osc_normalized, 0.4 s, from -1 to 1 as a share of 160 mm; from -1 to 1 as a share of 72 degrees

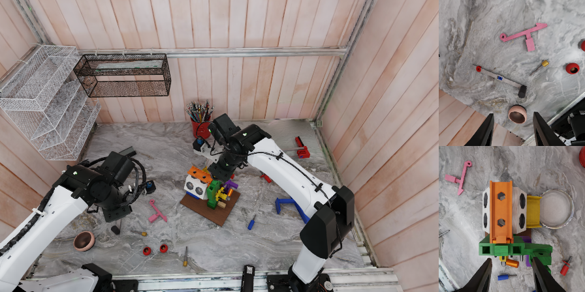R 304 -57 213, 23 33 -92, 85 -52 2, 44. L 207 243 180, 25 8 -97, -87 -41 -26, 43. Camera -115 -55 858, 63 -1 -77, -3 -100 -1

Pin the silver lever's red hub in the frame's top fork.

[0.077, -0.549, -0.078, 0.078, -0.118, -0.201, 0.31, -0.051, 0.066, -0.330, 0.249, 0.149, -0.269, 0.22]
